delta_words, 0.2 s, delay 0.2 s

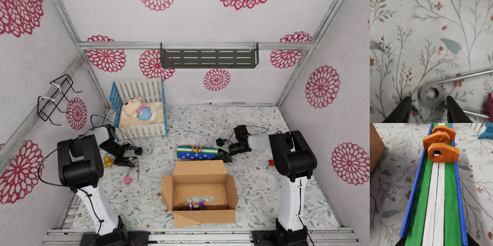R 136 784 426, -89 46 -4, -4 1 100, 43. L -271 782 393, 46 88 -4, -7 -1 -100, 46. Camera 803, -1 77 64, 100 1 0

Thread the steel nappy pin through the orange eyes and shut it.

R right 2 down 3 away 1 cw 1 tipright 1 close 2 L right 4 down 5 near 1 tipaway 0 close 1
